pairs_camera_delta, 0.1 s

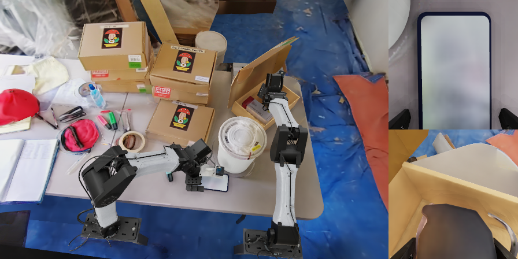R 393 -183 1127, 36 -25 90, 87 44 -23, 74. L 35 202 919, 39 51 76, -14 86 -50, 94. Camera 916, 2 -51 -86

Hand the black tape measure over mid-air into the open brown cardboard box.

R: position x=-2 y=+9 z=+9 rotation rx=-1.0 ry=-0.1 rz=-0.1 grip=-13 | L: position x=-2 y=+3 z=+5 rotation rx=+0.1 ry=+0.1 rz=-0.3 grip=+1
